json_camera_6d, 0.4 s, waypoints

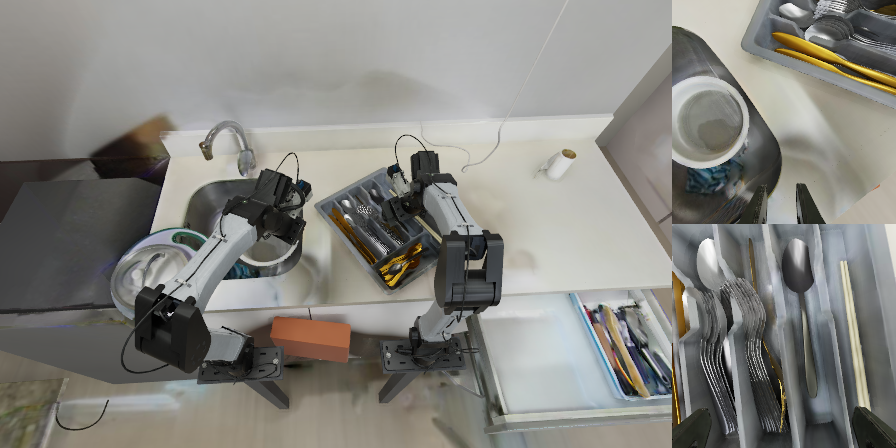R 179 -37 989, -20 18 96, 90 -36 25, 91. L -104 11 896, 27 13 95, 84 45 -30, 20. Camera 1122, 0 -55 -84
{"right": {"position": [0.179, -0.037, 0.989], "rotation": [-0.396, -0.913, 0.094, 0.897, -0.363, 0.251], "gripper": 0.091}, "left": {"position": [-0.104, 0.011, 0.896], "rotation": [0.469, -0.883, -0.009, 0.841, 0.449, -0.301], "gripper": 0.020}}

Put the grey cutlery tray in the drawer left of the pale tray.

{"right": {"position": [0.141, -0.061, 1.007], "rotation": [-0.489, -0.872, 0.040, 0.835, -0.454, 0.312], "gripper": 0.092}, "left": {"position": [-0.104, 0.011, 0.896], "rotation": [0.469, -0.883, -0.008, 0.841, 0.449, -0.301], "gripper": 0.021}}
